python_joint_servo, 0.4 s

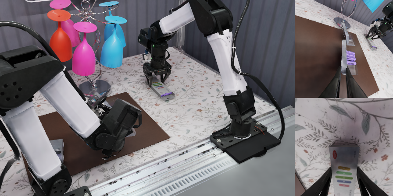R joints 11 120 86 -48 3 14, 415 -234 20, 13 -2 -99, -7 -100 1, 55. L joints -78 81 16 23 -49 -60, 181 66 61, 84 -32 -44, -13 -91 40, 10. Camera -498 322 621, 74 -42 -54, -49 -87 0
right.servo_j([0.186, 2.102, 1.501, -0.846, 0.051, 0.253])
right.gripper.move(0.055)
left.servo_j([-1.359, 1.418, 0.277, 0.394, -0.849, -1.056])
left.gripper.move(0.010)

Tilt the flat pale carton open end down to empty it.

right.servo_j([0.330, 1.841, 1.218, -0.731, 0.100, 0.391])
right.gripper.move(0.051)
left.gripper.move(0.005)
